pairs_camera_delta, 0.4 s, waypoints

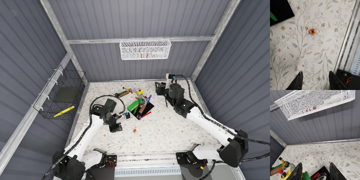R 163 -43 758, -32 -59 74, 91 2 41, 47. L -99 246 752, 40 56 73, 32 66 -68, 46. Camera 898, -1 -64 -77

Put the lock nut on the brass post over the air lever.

R: position x=+0 y=+0 z=+0 rotation rx=+0.0 ry=+0.0 rz=+0.1 grip=-1 | L: position x=+23 y=+19 z=+21 rotation rx=+1.7 ry=+23.0 rz=+5.9 grip=+1
